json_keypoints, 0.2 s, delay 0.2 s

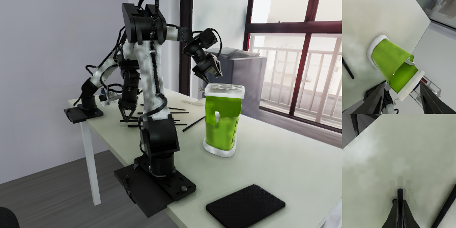R 68 46 32, -17 10 -98, 58 82 -2, 7. L 394 -116 183, -3 -77 -63, 41 -59 70, 55. Camera -265 -705 362, 56 75 -36, 80 -60 0
{"right": {"points": [87.8, 33.5, 149.9, 59.9, 34.5, 32.4, 75.4, 56.5, 32.0]}, "left": {"points": [398.0, -23.7, 258.9, 409.6, -138.4, 209.0, 378.9, -94.4, 156.8]}}

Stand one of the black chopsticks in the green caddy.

{"right": {"points": [101.0, -14.2, 239.2, 75.2, 21.3, 127.0, 92.5, 34.2, 129.2]}, "left": {"points": [407.4, 27.1, 282.3, 422.2, -81.1, 219.7, 418.6, -25.6, 168.6]}}
